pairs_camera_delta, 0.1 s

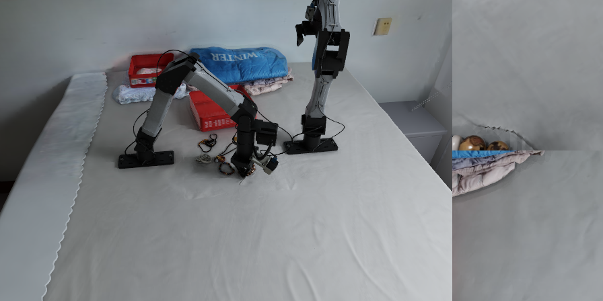R 330 -423 1426, -8 41 91, 99 -6 11, 92. L 62 77 1259, 0 78 62, -41 57 -72, 15. Camera 856, 0 -78 -62

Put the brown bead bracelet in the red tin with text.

R: position x=+0 y=+0 z=+0 | L: position x=+4 y=-11 z=-10 rotation rx=-0.6 ry=+1.6 rz=-0.4 grip=-5
